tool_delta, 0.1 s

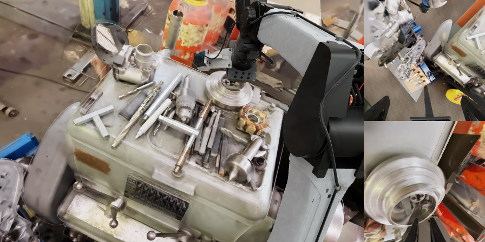R 231 460 507, 18 91 38, 2 -39 92, 17. L -328 254 110, -11 89 45, 96 -2 29, 94. Camera 558, 14 80 58, 98 -18 0

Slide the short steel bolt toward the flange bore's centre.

R500499505501499499499 L500500500500500500501
